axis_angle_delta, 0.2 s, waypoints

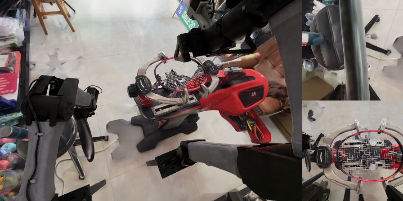R 279 -275 1242, 45 -1 -89, 0 -100 1, 92. L 408 175 721, 22 49 -85, 23 -87 -44, 33. Camera 46 -10 1503, 38 -30 -88, -35 -92 17

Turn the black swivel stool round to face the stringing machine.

left position: -1.0 -2.3 -0.5; rotation: -0.20 0.08 -0.98 15.2; gripper: 2.2
